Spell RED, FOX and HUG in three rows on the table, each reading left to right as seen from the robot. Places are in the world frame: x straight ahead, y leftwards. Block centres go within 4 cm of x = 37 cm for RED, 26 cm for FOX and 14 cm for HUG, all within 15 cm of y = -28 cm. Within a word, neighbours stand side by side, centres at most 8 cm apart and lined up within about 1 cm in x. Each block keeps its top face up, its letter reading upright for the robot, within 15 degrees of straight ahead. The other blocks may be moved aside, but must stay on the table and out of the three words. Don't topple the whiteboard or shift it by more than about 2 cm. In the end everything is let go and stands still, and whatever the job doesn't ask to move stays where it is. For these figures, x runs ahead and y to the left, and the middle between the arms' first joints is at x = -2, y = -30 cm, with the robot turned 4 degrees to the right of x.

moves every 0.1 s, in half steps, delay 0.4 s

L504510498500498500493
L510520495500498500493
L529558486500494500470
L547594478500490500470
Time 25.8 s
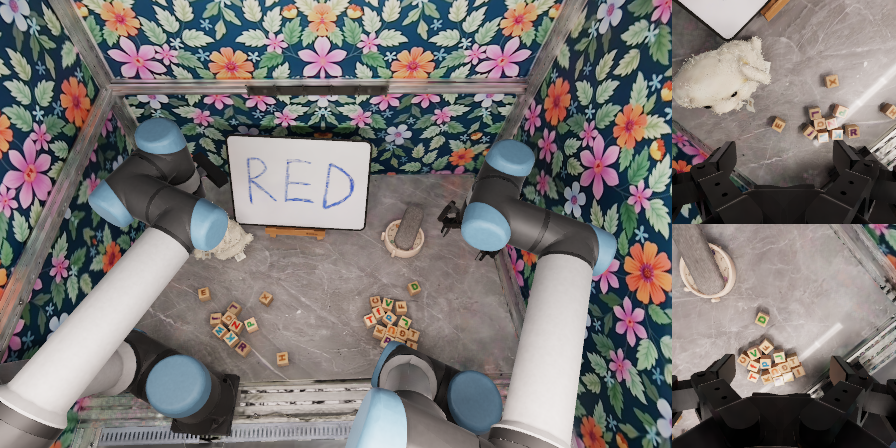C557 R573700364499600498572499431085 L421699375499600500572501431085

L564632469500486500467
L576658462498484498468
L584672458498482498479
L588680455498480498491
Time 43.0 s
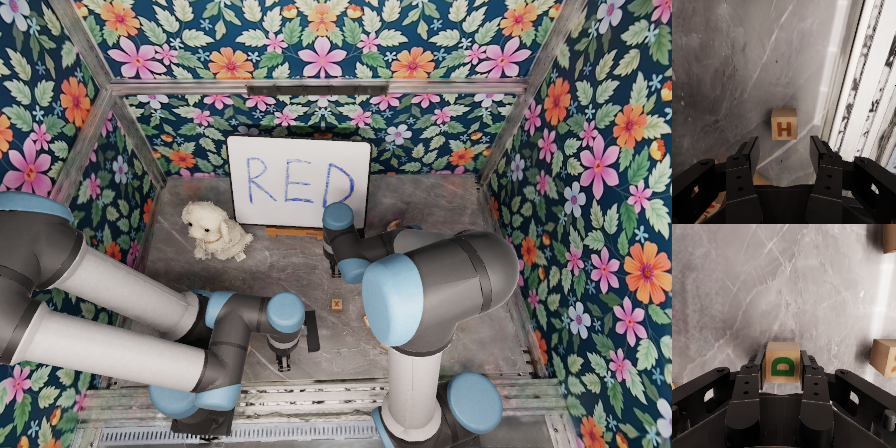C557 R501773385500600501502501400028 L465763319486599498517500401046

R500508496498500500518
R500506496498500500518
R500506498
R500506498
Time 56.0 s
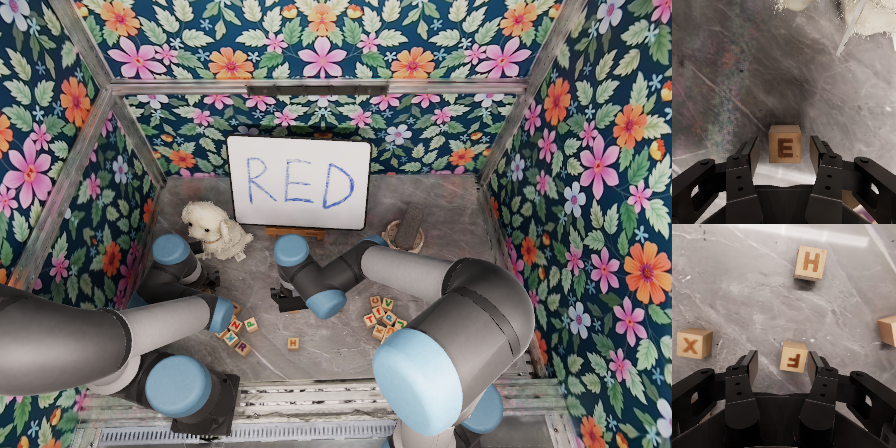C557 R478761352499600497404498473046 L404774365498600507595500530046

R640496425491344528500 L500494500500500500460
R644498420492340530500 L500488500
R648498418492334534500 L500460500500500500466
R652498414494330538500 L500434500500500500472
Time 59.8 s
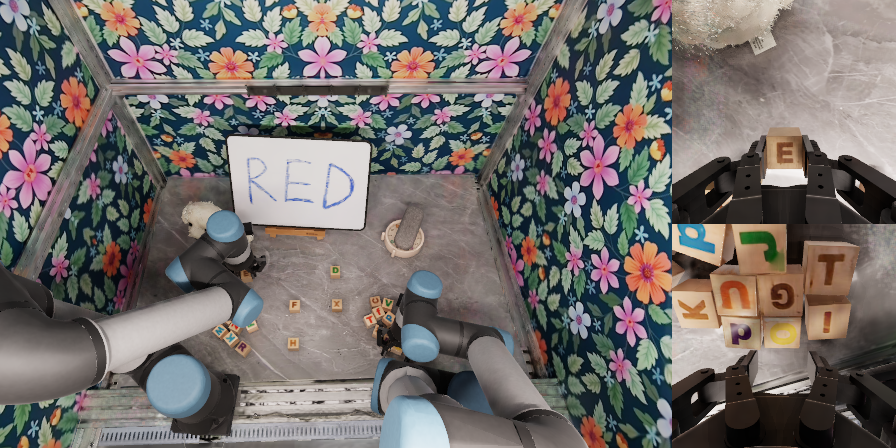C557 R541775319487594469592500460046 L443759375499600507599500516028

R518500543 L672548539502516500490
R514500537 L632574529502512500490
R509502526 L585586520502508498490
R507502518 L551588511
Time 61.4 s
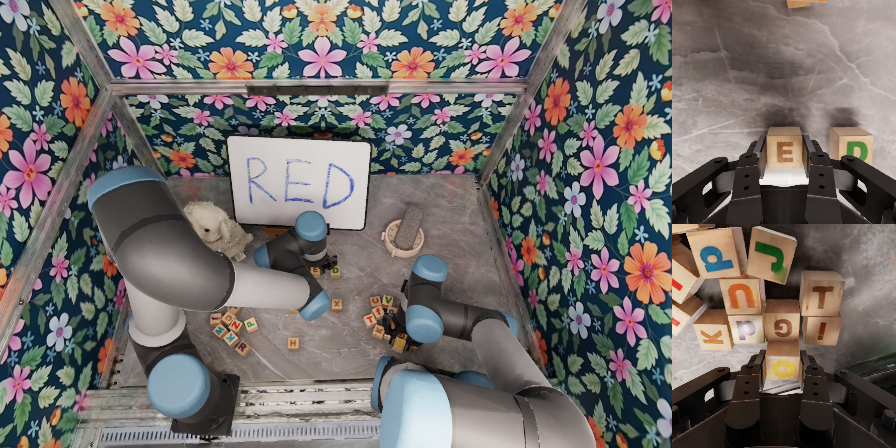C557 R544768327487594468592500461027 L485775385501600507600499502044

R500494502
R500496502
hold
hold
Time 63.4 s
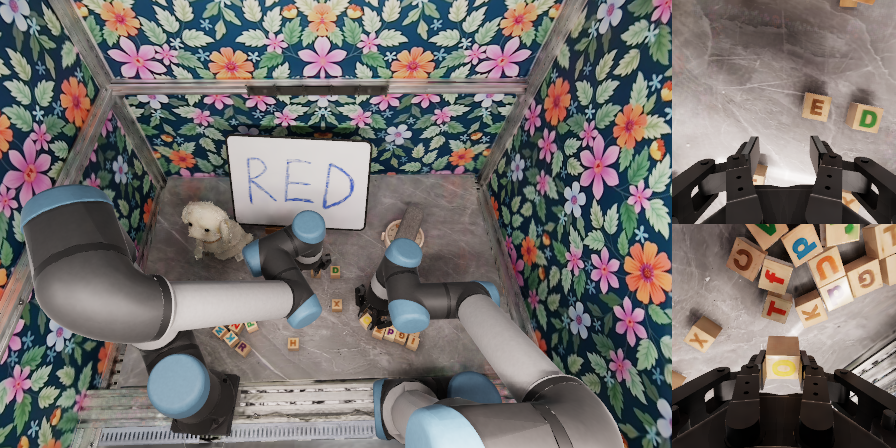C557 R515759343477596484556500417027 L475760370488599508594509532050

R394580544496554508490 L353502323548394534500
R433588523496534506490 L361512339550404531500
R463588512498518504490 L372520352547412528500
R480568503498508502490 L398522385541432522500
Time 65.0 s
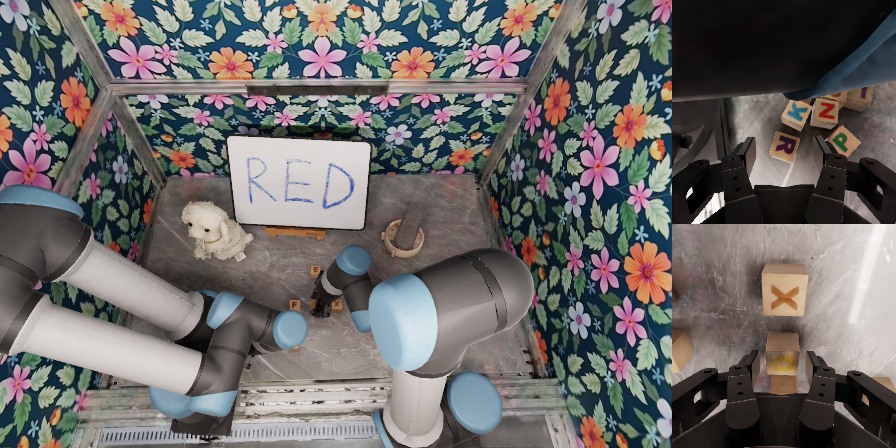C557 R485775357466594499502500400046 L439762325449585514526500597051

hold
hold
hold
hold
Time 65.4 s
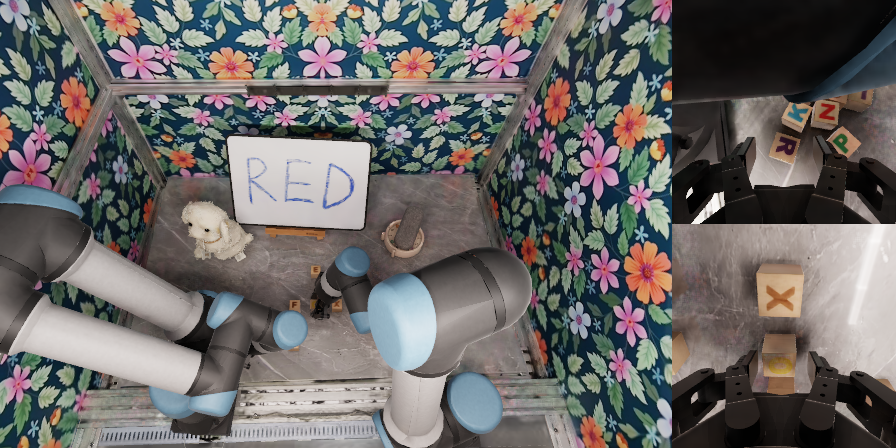C557 R485775357466594499502500400046 L439762325449585514526500597051

R500484502 L500508500
R500470502 L498518500
R502434502 L496540502500498500500
R502402502 L494562502
R527400489502486498500 L496572502
R553406475506472496500 L496574502
R596432453508448492500 L498558500
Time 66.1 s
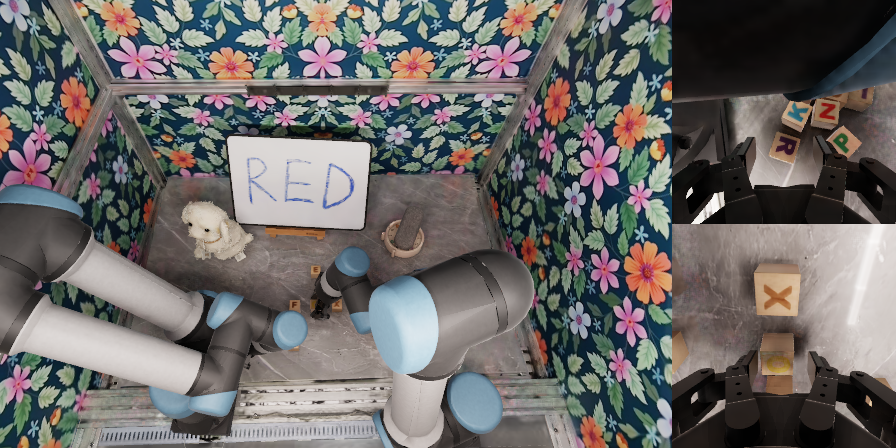C557 R485773356466594499502500400046 L439763325449585514526500597051

R631456435511428487500 L498542500
R658476420511412485500 L498528500
R674490411511404483500 L498518500
R681496404509398486500 L498510500500498500460
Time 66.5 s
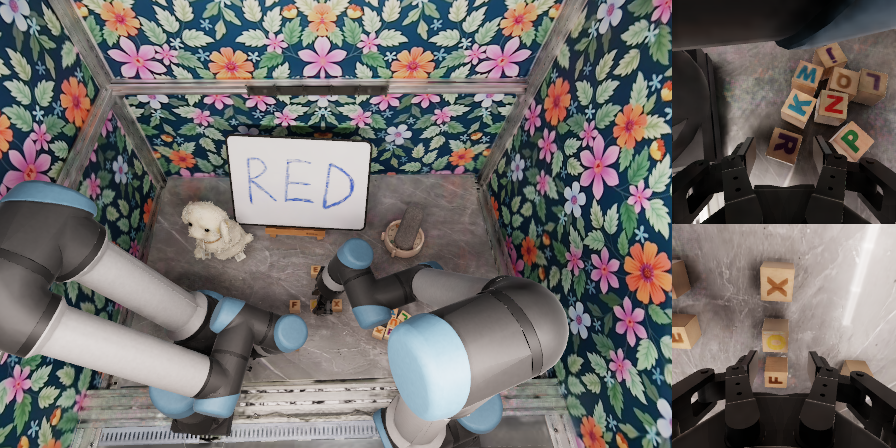C557 R489762354468595498510501400046 L438772325449585514525500597051

R685500402505396486500 L500504500500498500460
R683504402503396488500 L500494500500498500460
R679508403499398490500 L500488500
R658516414498410494500 L500460500500500500460
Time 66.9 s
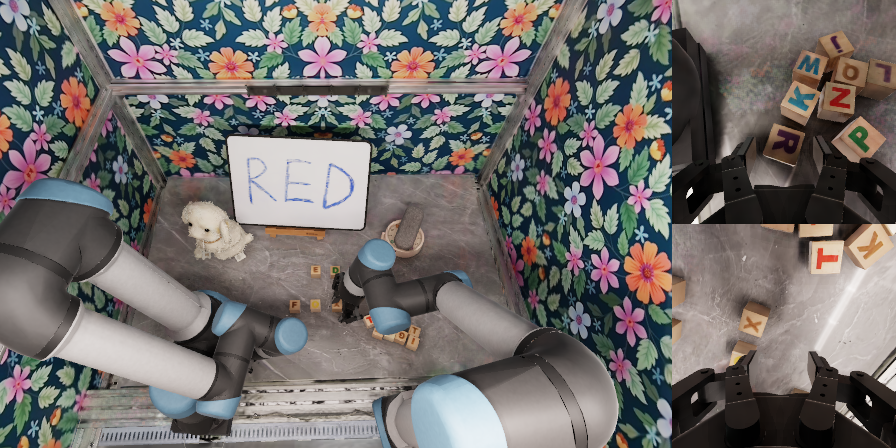C557 R508759345476597492545504411046 L438775325448585514525500597051

R638524423496422496500 L502434500500500500466
R599524443496442498500 L502422500500500498466
R568520460498460498500 L502418500500500498466
R541514476498476500500 L502438500
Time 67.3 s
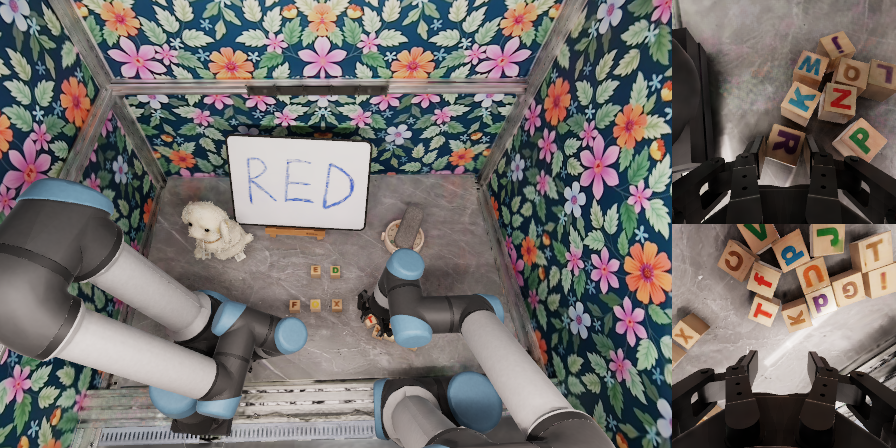C557 R530760334486598485578502438046 L438774325448584513525500597034

R523508487500488500500 L502458500
R512504493 L502476500
R506502496 L504486500
L504492500
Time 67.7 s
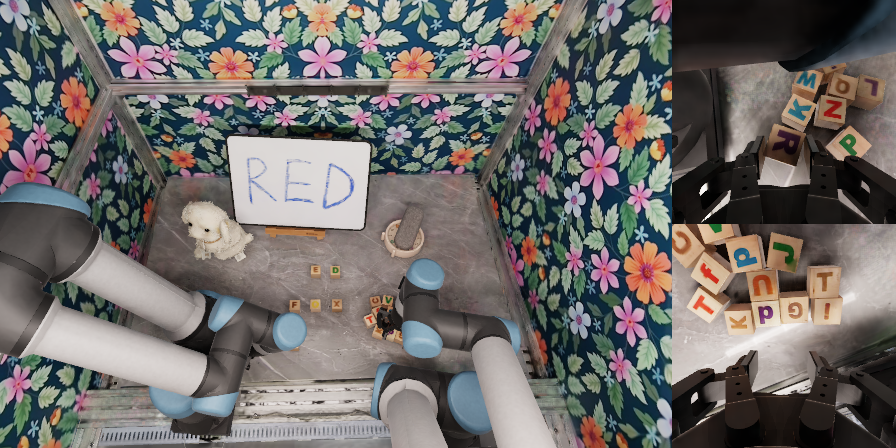C557 R541762327491598481591500458046 L438766325448585513525500597034

L504496500
hold
hold
hold
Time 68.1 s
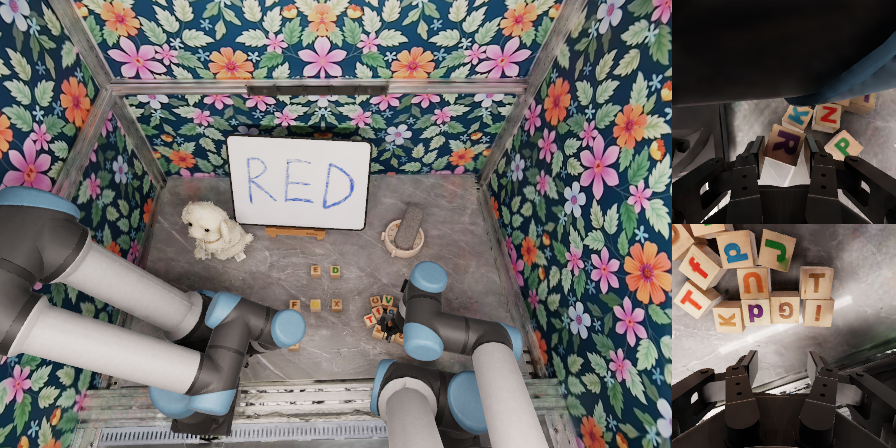C557 R543763326492598481592500460046 L438763325449585513525500597034

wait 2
R500508500496500500500 L505498510500496500490
R500516500492498502500 L509494520500494500490
R500540500488498505500 L531484560500482498490
R500562498486498505500 L553476597500472498490
R500570498488498505500 L573476636500462496490
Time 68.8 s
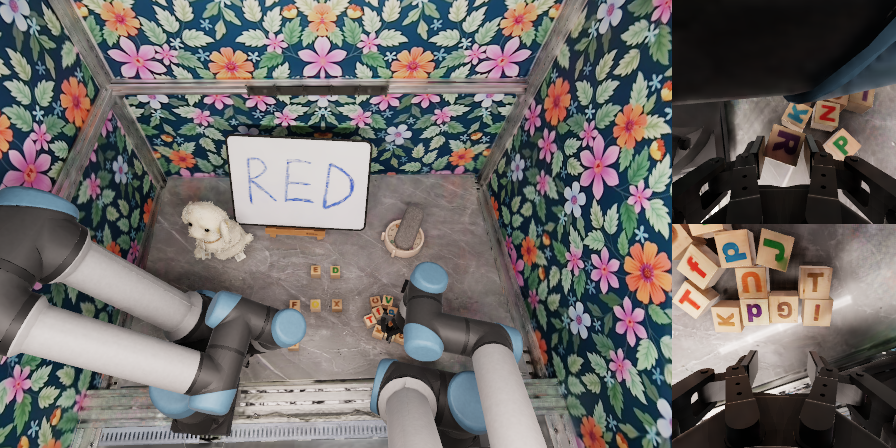C557 R543763326491598481592500460046 L438762325449585513525500597034

R500574498492498504500 L587480664500454496490
R500558498 L596488681500448498490
R500544500 L598494691500446498490
R500526504 L600500695500444500490
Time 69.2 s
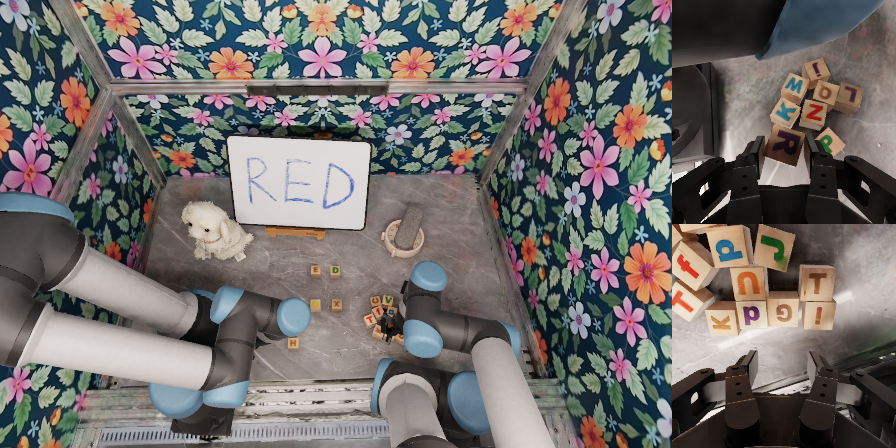C557 R543768326490597476592500460046 L442760333449585509517500599034

R503516510 L600502697500444502490
R507508524 L596518689498446502490
R514504533 L592530682498450504490
R516502543 L569558643498460504490
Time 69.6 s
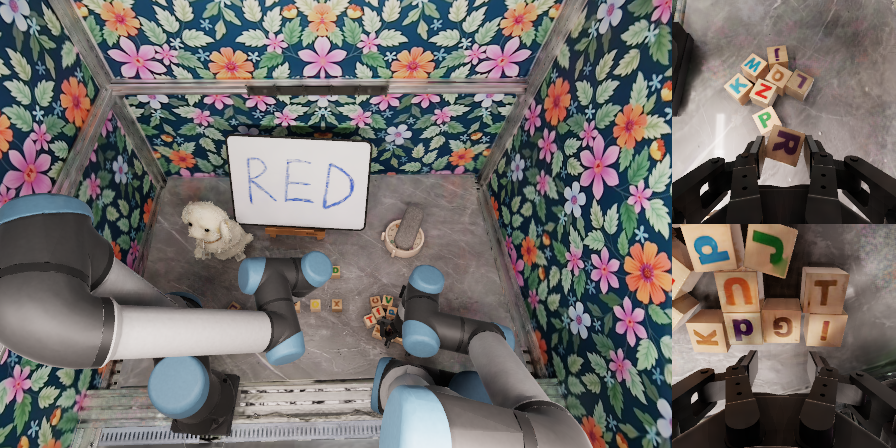C557 R543774326489596475592500461046 L453758351449586499498500600034

R521500549 L552582605498470504490
R518500545 L529590565500482502490
R514500537 L516590535500490502490
R509500528 L509570516
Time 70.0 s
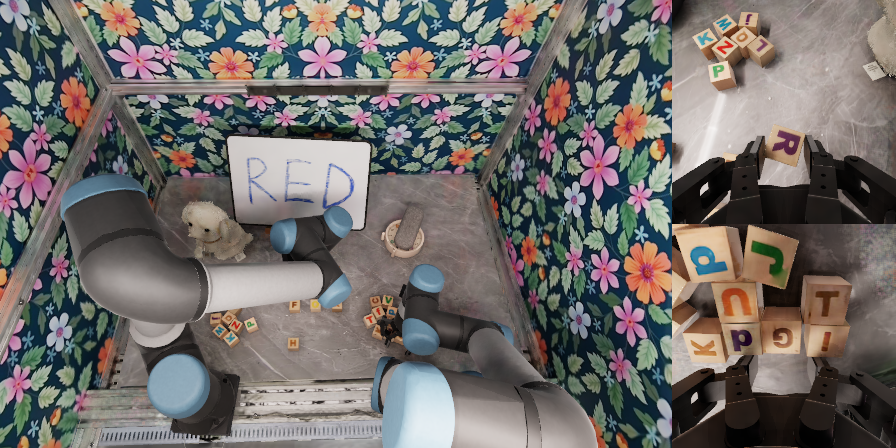C557 R544776328489596474592500461046 L465760373449585488476500597034

R507502518 L504550506
R505500512502500498460 L502530502
R502498508502500498460 L500518500
R502492508502500500460 L498512498500500500519
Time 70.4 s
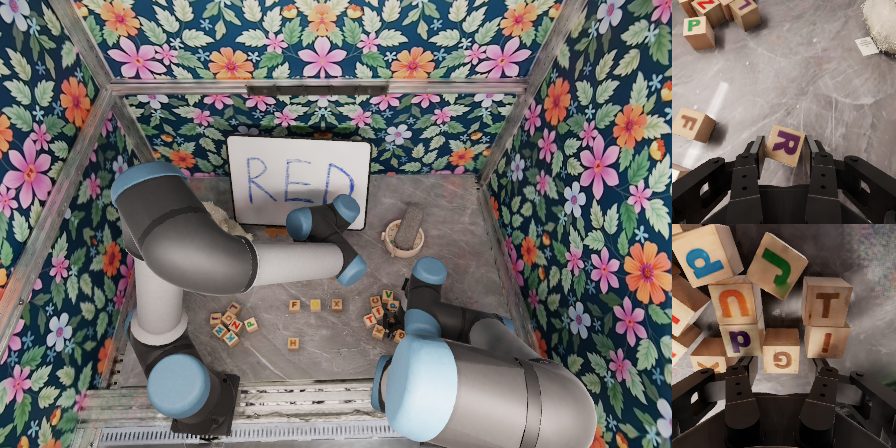C557 R546776333489596474592500461046 L470771384450585483467499594034

R500486506 L498508498498500500519
R500458506500500500463 L498506498498500500519
R500434506500500500472 L496504498498500500519
R500422506500500500472 L498504498500500500516
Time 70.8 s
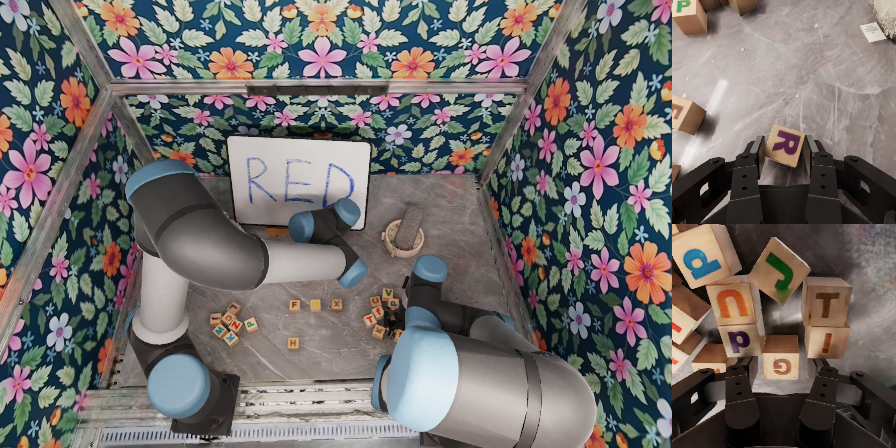C557 R547776333489596474592500461037 L470774384450585483466499594034

R500418504502500500472
R500438504
R500456502
R500474504
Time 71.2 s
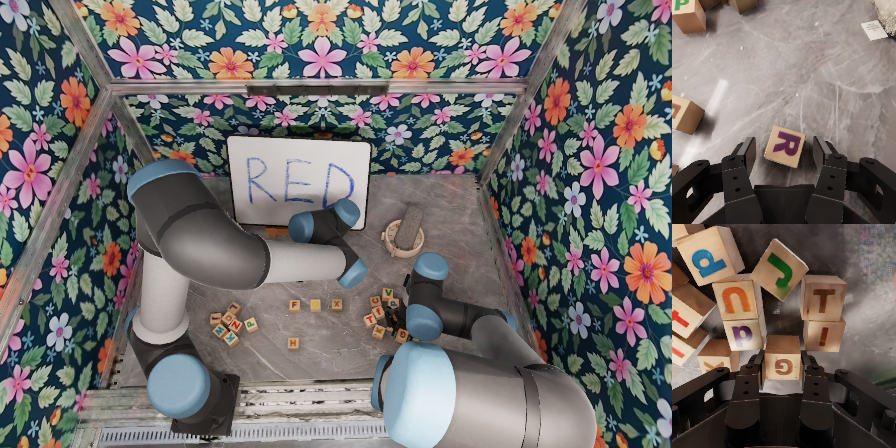C557 R547771334489596474592500461028 L470775384450585482466500594053

R500486504
R500492504
R500496504
R500496504
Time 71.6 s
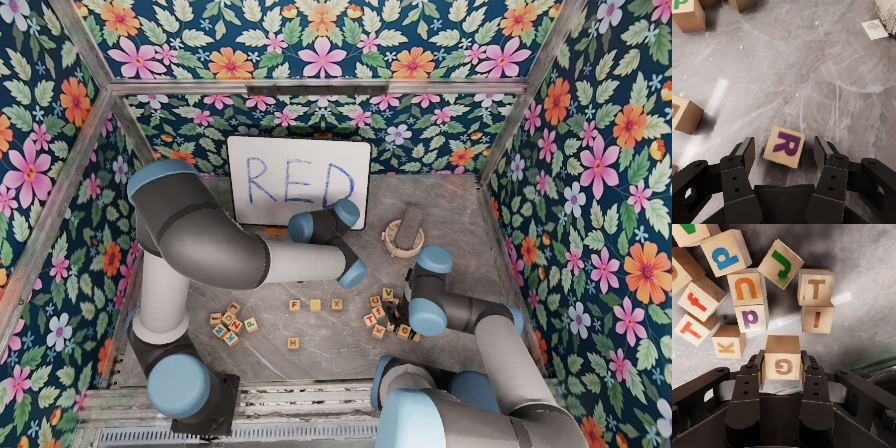C557 R547764334489596474592500461028 L470775384450585483466500594053

hold
hold
hold
hold
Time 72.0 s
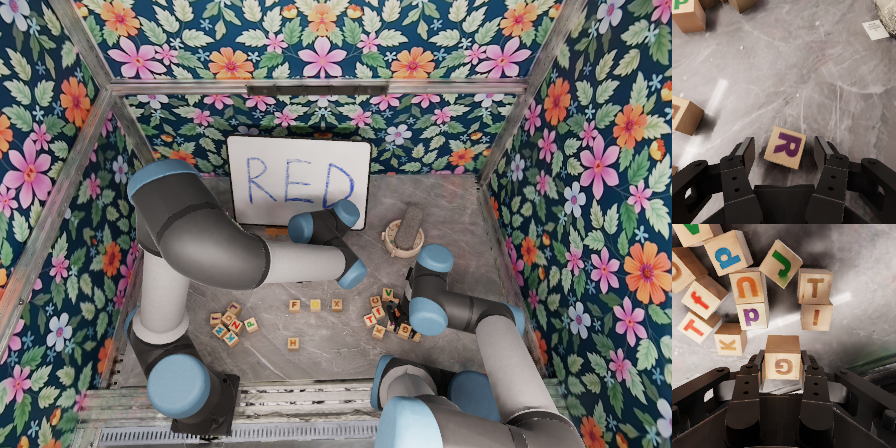C557 R547763334489596475592500461028 L470775384450585483466499594053

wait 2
R494498498500508498490 L500476500
R490494499500518494490 L500454500
R470484498503550486490 L496406498
R452476496507580480490 L494364498
R434476495511610473490 L461368486503500490500
R422480494513632471490 L427386474505500482500
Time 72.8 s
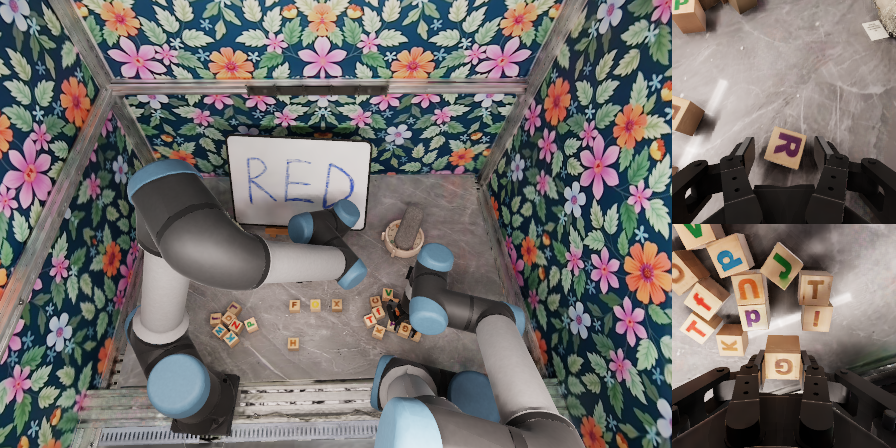C557 R546763334489596475591500459028 L470774384450585482466499594053

R415488492515644473490 L380422456511500471500
R411494491517652477490 L343456440512500465500
R405498489517660481490 L316478431514500459500
R401500489519668485490 L302492424516500455500
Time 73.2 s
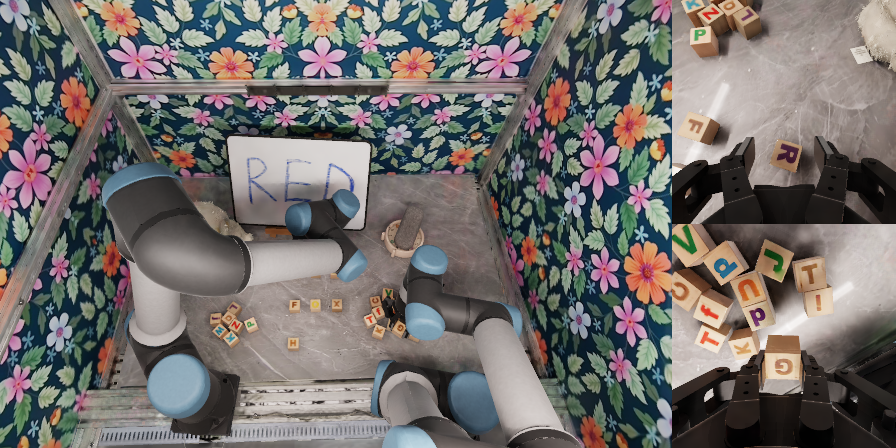C557 R542760334490598480577495436028 L468762383451585483466499594053

R397500487521676489490 L296498422516500455500
R393500488524684493490 L294502421518500453500
R389502486524692499490 L294502421518500453500
R385502486526700505490 L296504420518500455500
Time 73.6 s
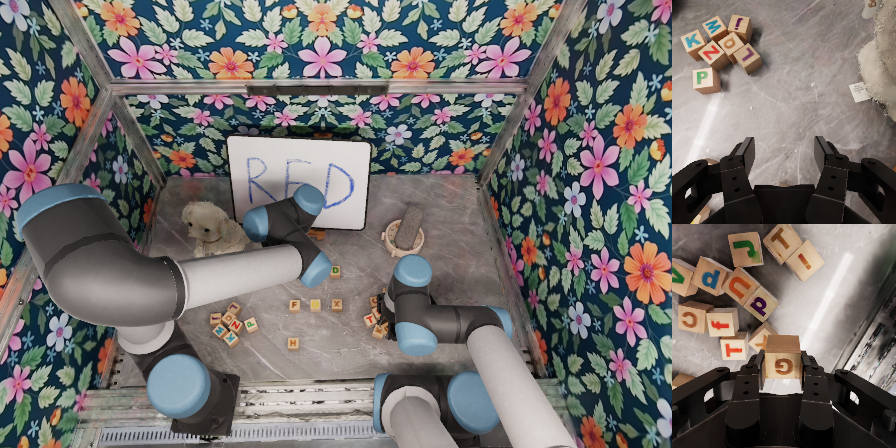C557 R532759334493599492527494404028 L449754376464593487466500594053

R379502484529708513490 L318502427516500459500
R373502485531716518490 L338502434514500463500
R371512483533720524490 L381502450513500473500
R367522483536724532490 L416500464509500482500
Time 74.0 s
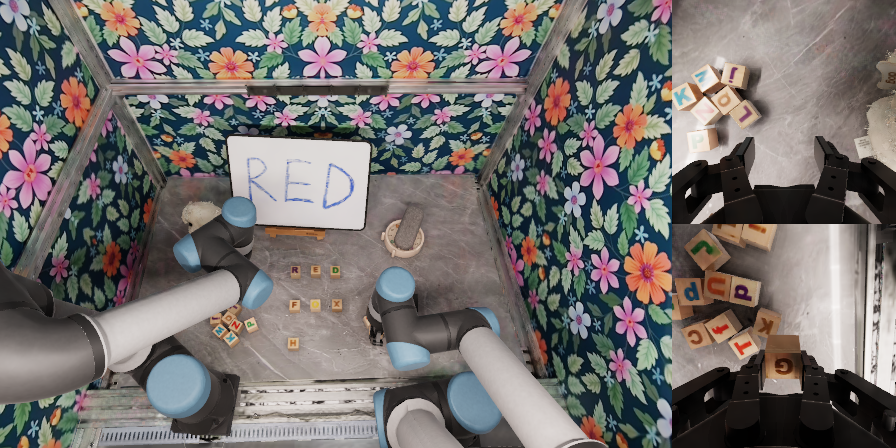C557 R524759334495600502476501403028 L423754367483598493466500594053

R379552484534702532490 L451500479505500490500
R391580486532680532490 L473500487504500494500
R407596487528650529490 L486500493
R423608488523622527490 L494500496
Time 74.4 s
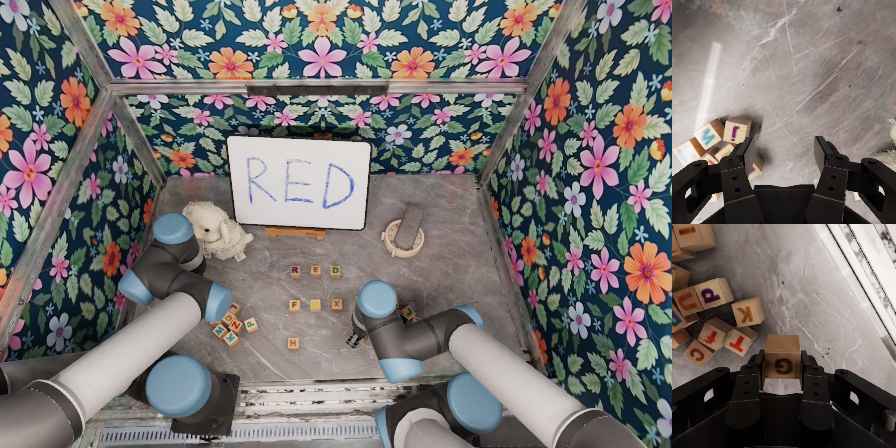C557 R517759333497599510437506423028 L407754360496600498466500594053

R443600487519592521490
R463584486513562515490
R481554487507536510490
R493532490504518504490
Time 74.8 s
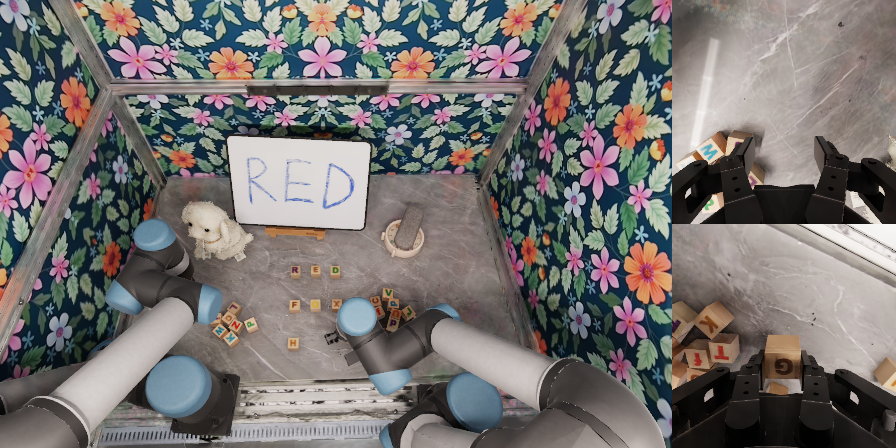C557 R507764333499598522405506471028 L402754358499600500466500594053

R498518492502508502518
R500512494500502500518
R502508496500500500518
R502506496500500498518
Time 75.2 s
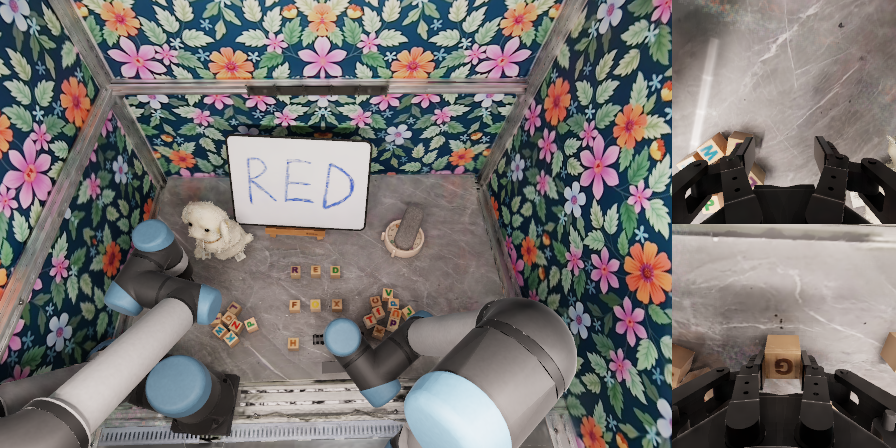C557 R502773332499596527400500496028 L402754358500600500466500594053

R502506496500500498518
R504504496
R502504496
hold
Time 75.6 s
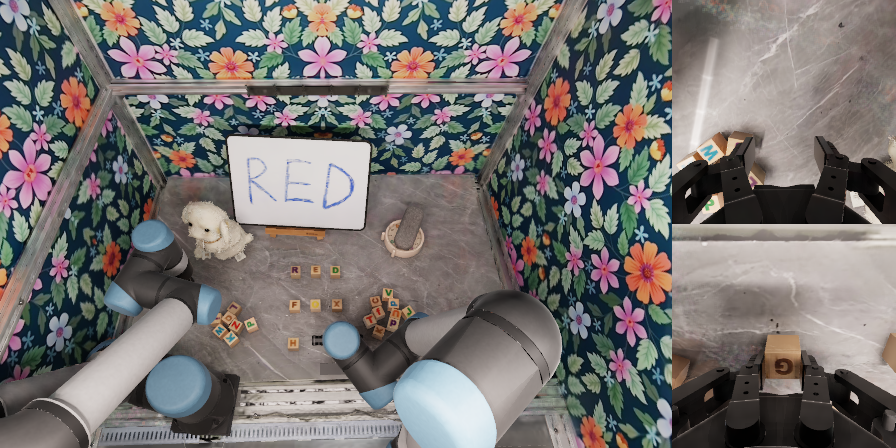C557 R502775332499596528400499498035 L402754358500600500466499594053

hold
hold
hold
hold
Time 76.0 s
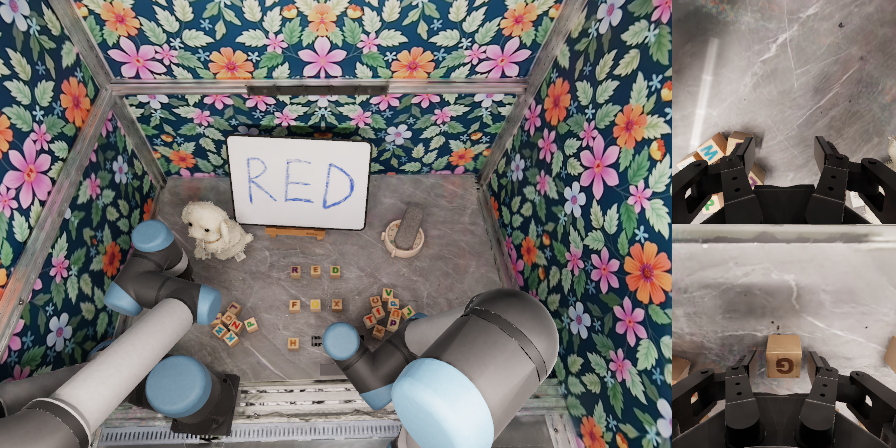C557 R502775331499596528400500498046 L402754358500600500466499594053

R500482500
R500464500
R502426502500498500500
R502392502498494500500
R516396503494468494500
R530410502489442487500
R548438504485408481494
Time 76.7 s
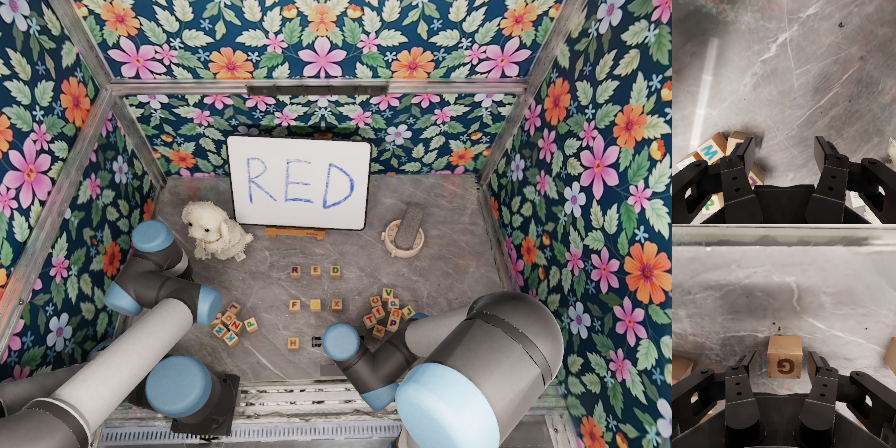C557 R502773331500596527400501498046 L402754358500600500466499594053

R562462503483382477494
R572478504481362477494
R578488502479352477490
R582494502477344481500
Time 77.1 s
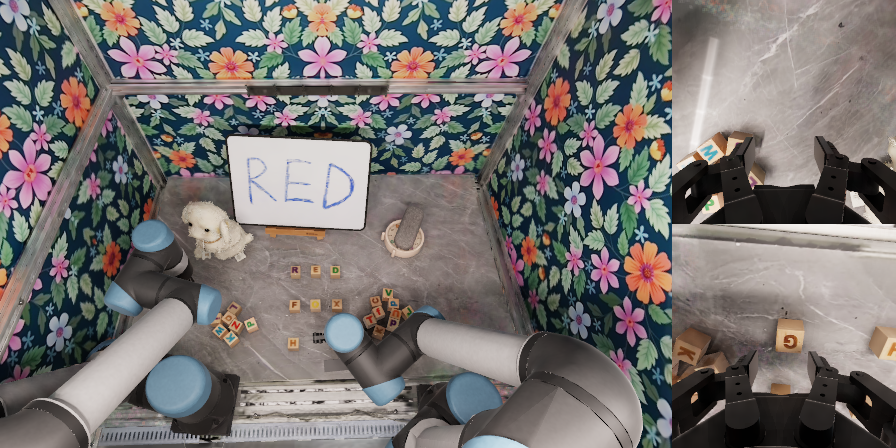C557 R504763331499597525401503487046 L402754358500600500466499594053

R586498502477334483500
R588498501475326487500
R592500501476318491500
R596500501476310495500
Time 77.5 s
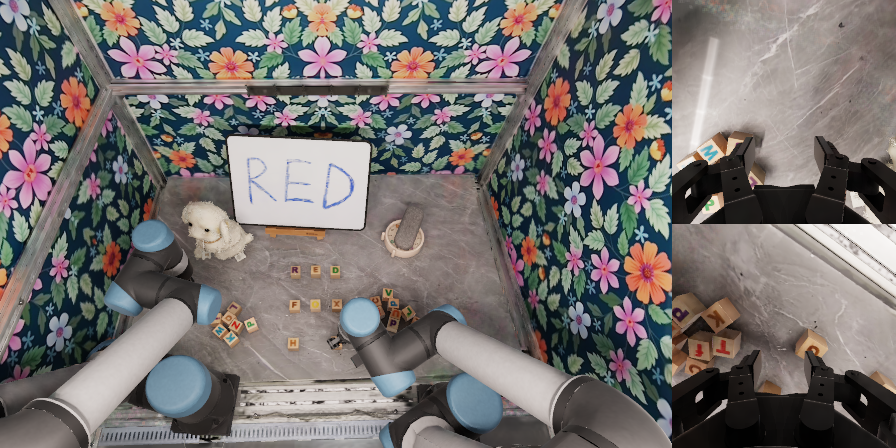C557 R511760331498598517420509441040 L402754358500600500466500594053

R602498499476302499500
R606498499474294505500
R610498498475286511500
R612500498475280517500
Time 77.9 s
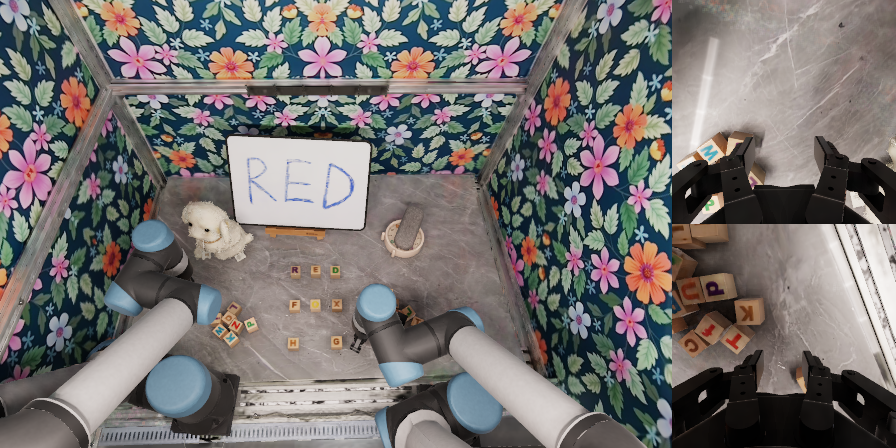C557 R519759331498600508461507408036 L402754358500600500466500594053

R616500500475272523500
R612508500475282527500
R606518501478290531500
R592520501480316531500
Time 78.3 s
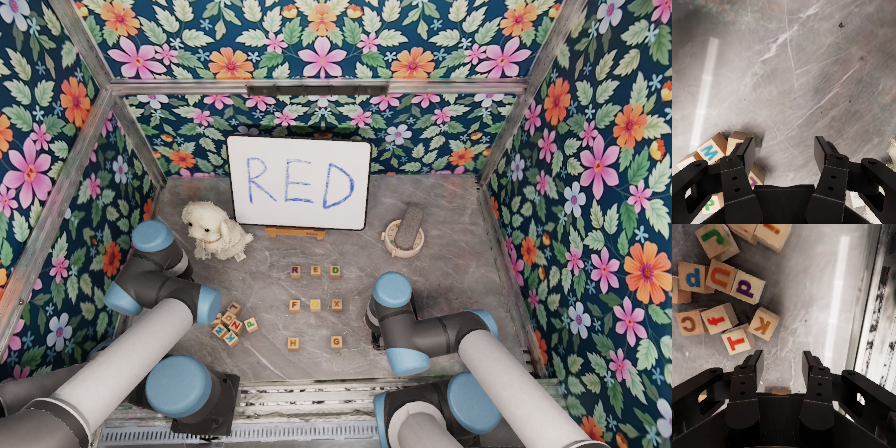C557 R528760331497600498520499402036 L402754358500600500466500594053

R580522500481344529500
R564518501485374525500
R548514500489406521500
R532510500493436514500
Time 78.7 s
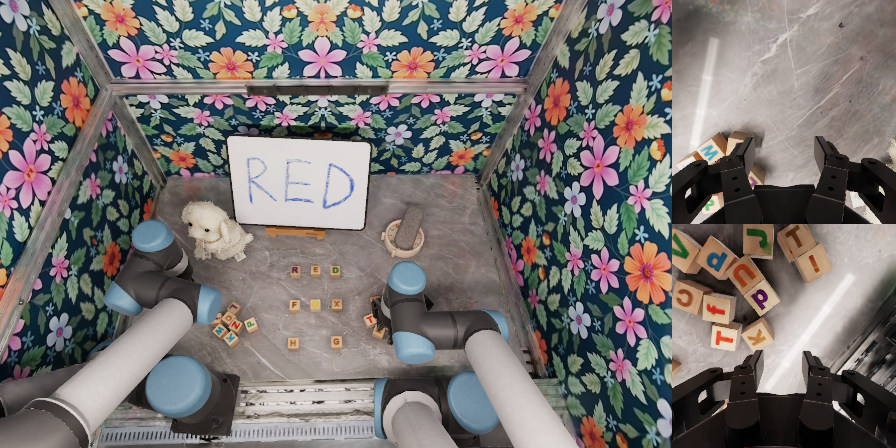C557 R535760331497599490562494422036 L402754358500600500466500594053

R520504501496464508500
R510500501498482504500
R506500502500492502500
R504498502
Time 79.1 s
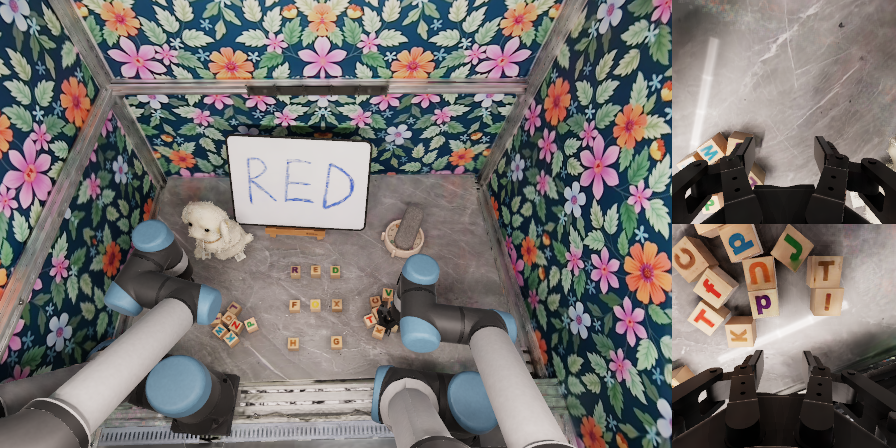C557 R542763331495598482592498461036 L402754358500600500466500594053

hold
hold
hold
hold
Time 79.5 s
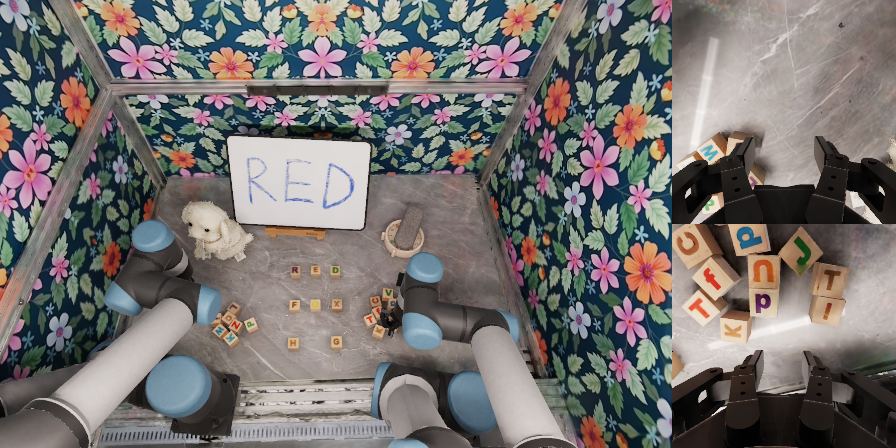C557 R544763331495598480596500473036 L402754358500600500466500594053

hold
hold
R498500502500506500500
R498500502500510500500
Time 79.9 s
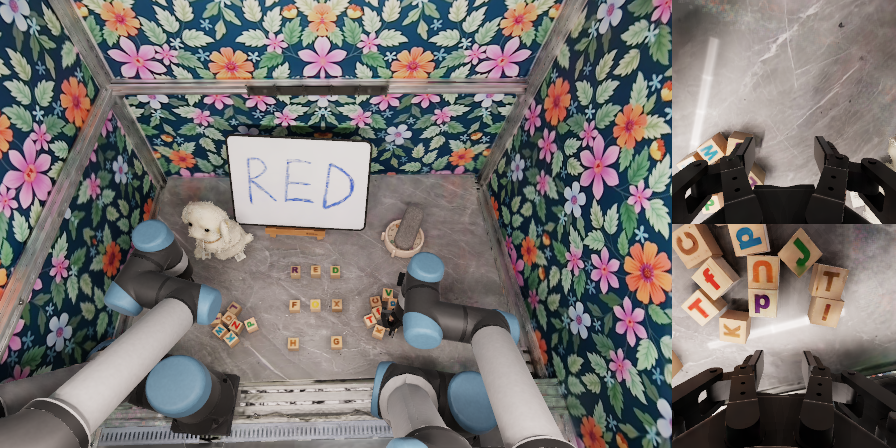C557 R544763331494598480596500473036 L402754358500600500466500594053

R496512502500526500500
R496522504500538500500
R496546502500540500500
R496566502498538500500
R498572500498526500500
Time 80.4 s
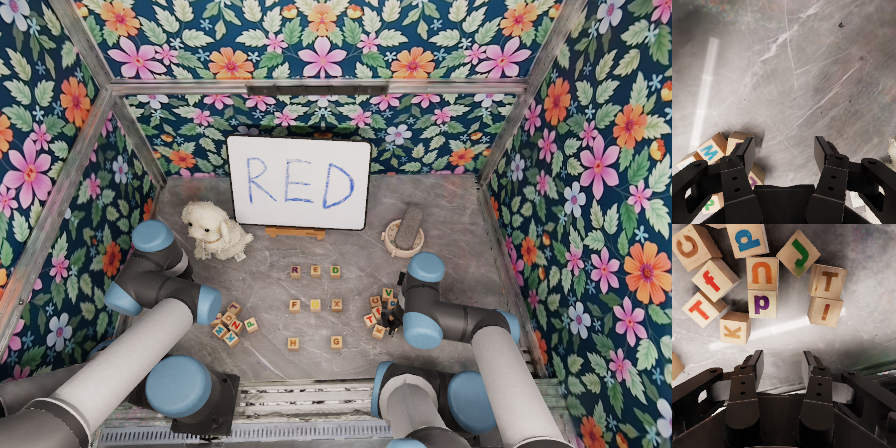C557 R544763332494598480596500471036 L402754358500600500466500594053

R498574498498516500500
R498558496498508502500
R498544494
R494528496500496502500
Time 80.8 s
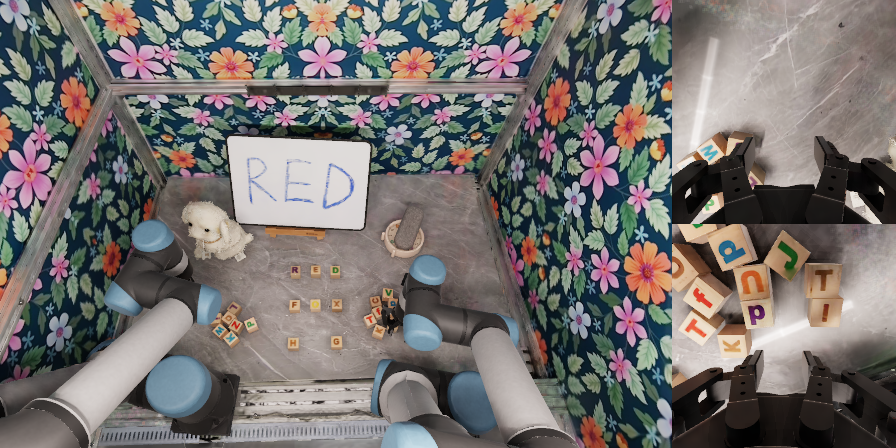C557 R544768333491598482589500455036 L402754358500600500466500594053

R488516499500490500500
R476510503500478500500
R464506506500466500500
R466504508498466500500
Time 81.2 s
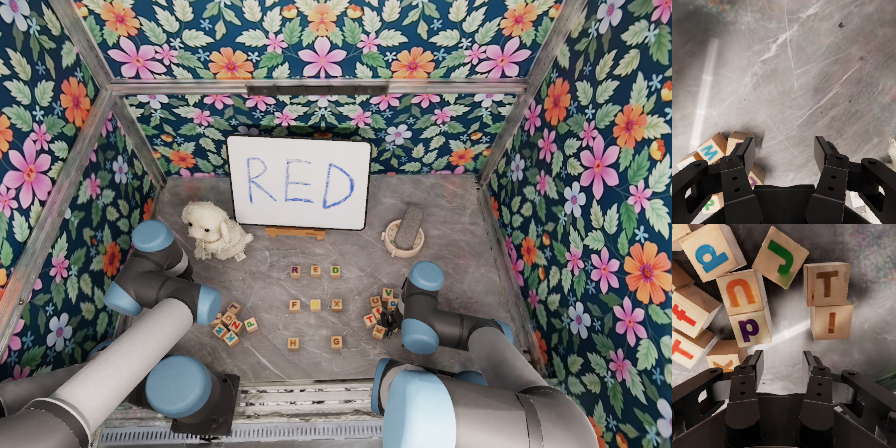C557 R544774333490598482587500452036 L402754358500600500466500594053

R472502507498472500500
R485502515498480500500
R497502522500488500500
R506502534500492500500
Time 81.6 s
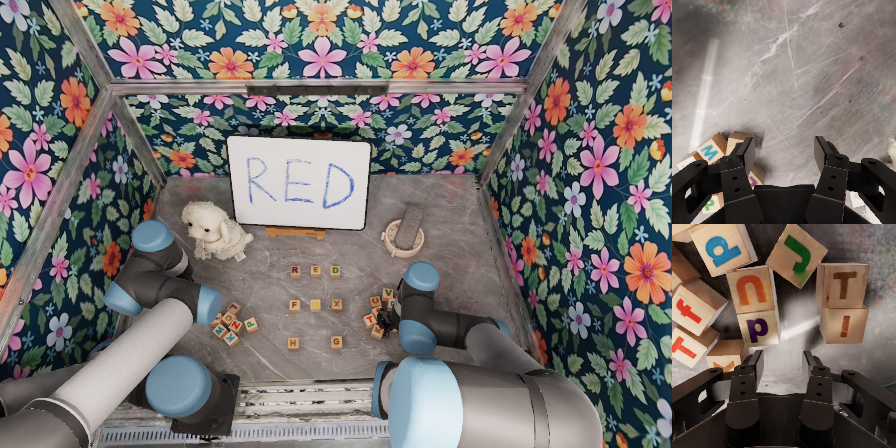C557 R541775333491598482591500458036 L402754358500600500466500594053

R512502541
R515502549
R517502551
R519502555
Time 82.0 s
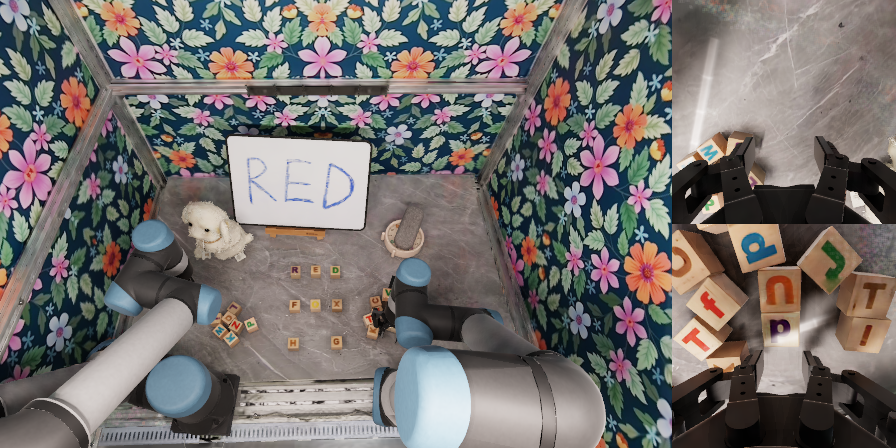C557 R539775335493598480594500466036 L402754358500600500466500594053

R521502555
R521502555
R521502553
R516502545
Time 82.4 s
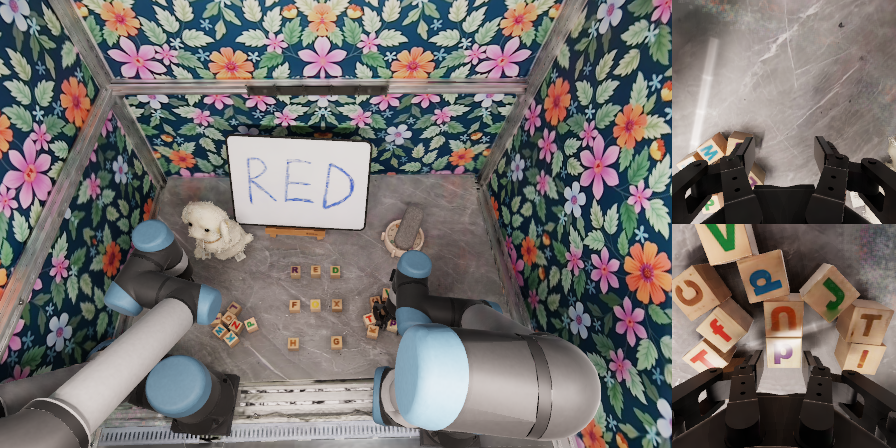C557 R541775341493598480594500467036 L402754358500600500466500594053

R514502535
R509504524
R507504514
R504504506500500500464
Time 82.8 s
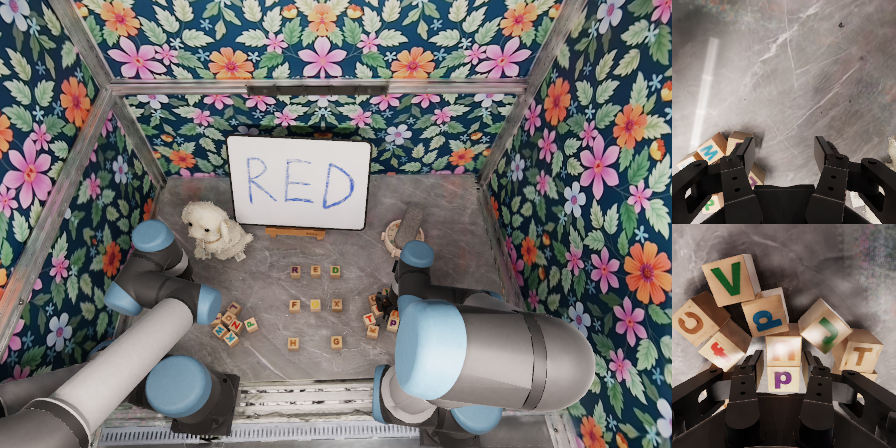C557 R543775348493598480594500467036 L402754358500600500466500594053

R502502502500500500464
R502494500500500500464
R500488500
R500462500500498500472
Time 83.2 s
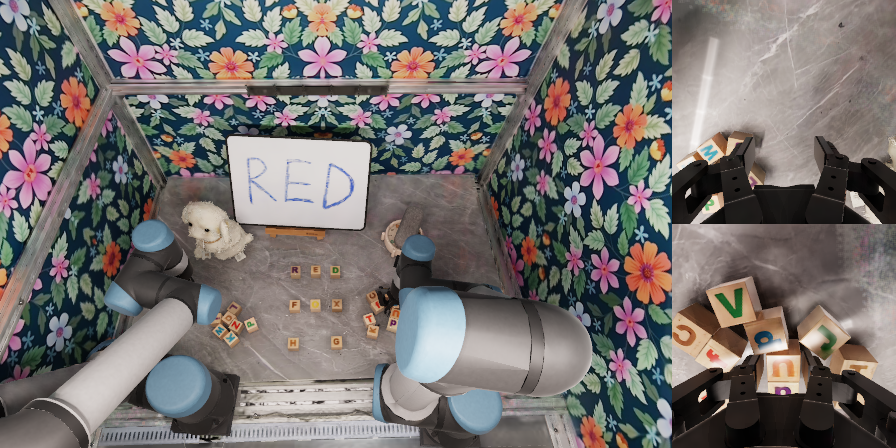C557 R544775351493598480594500467036 L402754358500600500466500594053

R500436500500498500472
R500424500500498500472
R500420498
R500438498
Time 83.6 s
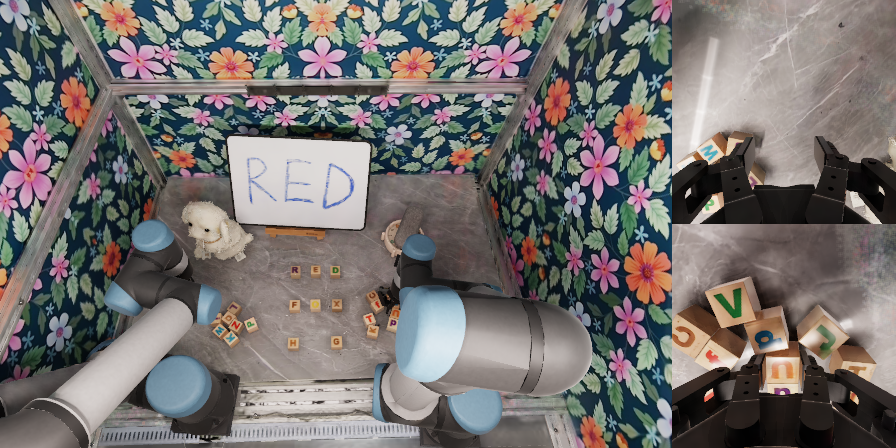C557 R544775351493598481594500467028 L402754358500600500466500594053

R500458498
R500476498
R500488498
R500494498
